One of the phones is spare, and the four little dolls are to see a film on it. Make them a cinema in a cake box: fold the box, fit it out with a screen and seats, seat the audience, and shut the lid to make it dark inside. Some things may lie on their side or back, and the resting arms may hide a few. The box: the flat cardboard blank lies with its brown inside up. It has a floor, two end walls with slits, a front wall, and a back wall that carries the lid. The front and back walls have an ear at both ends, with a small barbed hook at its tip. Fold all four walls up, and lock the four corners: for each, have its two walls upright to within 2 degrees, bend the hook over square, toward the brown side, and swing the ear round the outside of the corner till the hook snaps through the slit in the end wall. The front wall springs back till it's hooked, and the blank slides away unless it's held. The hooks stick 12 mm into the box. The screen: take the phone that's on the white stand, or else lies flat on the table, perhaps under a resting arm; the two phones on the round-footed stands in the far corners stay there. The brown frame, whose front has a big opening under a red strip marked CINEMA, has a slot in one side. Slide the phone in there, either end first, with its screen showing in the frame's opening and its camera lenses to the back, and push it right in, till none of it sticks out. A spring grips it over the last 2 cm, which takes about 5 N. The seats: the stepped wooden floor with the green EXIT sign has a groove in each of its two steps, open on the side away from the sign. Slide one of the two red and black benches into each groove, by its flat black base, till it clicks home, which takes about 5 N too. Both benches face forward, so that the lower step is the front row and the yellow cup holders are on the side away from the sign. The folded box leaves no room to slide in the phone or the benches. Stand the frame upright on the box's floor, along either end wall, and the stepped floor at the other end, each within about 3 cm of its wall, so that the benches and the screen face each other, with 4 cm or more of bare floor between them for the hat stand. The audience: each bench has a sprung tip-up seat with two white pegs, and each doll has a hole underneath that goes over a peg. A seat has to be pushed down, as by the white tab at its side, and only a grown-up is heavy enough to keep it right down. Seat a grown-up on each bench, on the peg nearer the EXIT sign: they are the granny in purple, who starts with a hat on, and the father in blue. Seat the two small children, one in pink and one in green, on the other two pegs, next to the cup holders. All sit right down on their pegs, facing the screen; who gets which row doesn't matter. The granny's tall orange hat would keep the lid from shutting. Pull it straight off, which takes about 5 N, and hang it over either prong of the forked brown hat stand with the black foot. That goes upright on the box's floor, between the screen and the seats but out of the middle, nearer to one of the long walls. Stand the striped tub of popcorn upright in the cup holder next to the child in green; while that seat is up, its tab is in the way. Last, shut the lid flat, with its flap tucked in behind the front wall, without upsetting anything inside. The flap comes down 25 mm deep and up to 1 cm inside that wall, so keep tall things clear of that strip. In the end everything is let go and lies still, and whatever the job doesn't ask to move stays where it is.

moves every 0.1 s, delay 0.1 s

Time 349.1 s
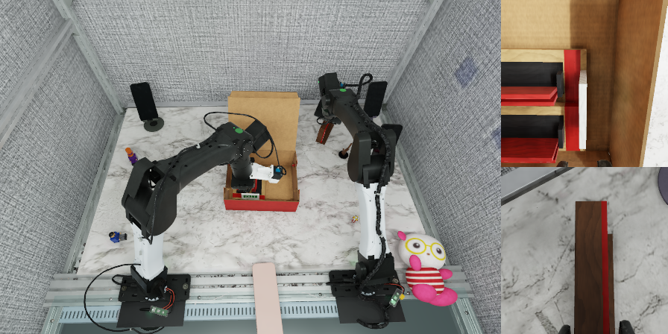C556 R574694441527582551589500454022 L494688358512599499496500400017

R499498500
R499498500
R499498500
R499499500500500500478
R499501499499500500478
R499502498499500500483
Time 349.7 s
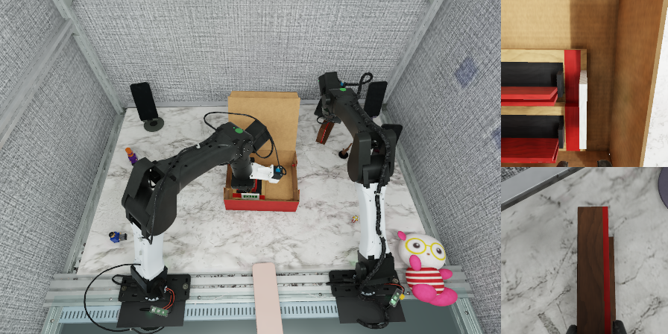C556 R574694442527581552589500454018 L494688358512599499496500400017

R500502498499500500483
R500502498499500500483
R500502498
R500502498
R500502498
R500502498
R500502498
R500502498
R501501498
R500502498
R500502498
R500501498
R501502498
R500501498
R500501498
R500484498 L497486499500497500522
R501466497500499500490 L493471498499495500522
